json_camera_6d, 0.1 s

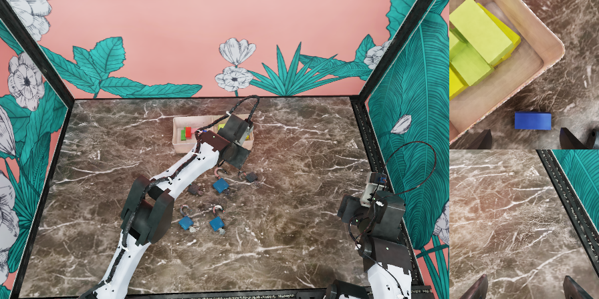R 375 145 820, 20 -29 94, 96 24 -13, 68. L 36 14 993, 24 9 97, 82 51 -26, 60. Camera 920, 0 -49 -87
{"right": {"position": [0.375, 0.145, 0.820], "rotation": [0.182, -0.927, -0.328, 0.963, 0.236, -0.132], "gripper": 0.068}, "left": {"position": [0.036, 0.014, 0.993], "rotation": [0.516, -0.855, -0.048, 0.821, 0.509, -0.258], "gripper": 0.060}}

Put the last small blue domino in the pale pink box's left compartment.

{"right": {"position": [0.375, 0.145, 0.820], "rotation": [0.183, -0.927, -0.328, 0.962, 0.237, -0.134], "gripper": 0.068}, "left": {"position": [0.050, 0.015, 0.994], "rotation": [0.529, -0.845, -0.076, 0.800, 0.526, -0.288], "gripper": 0.061}}
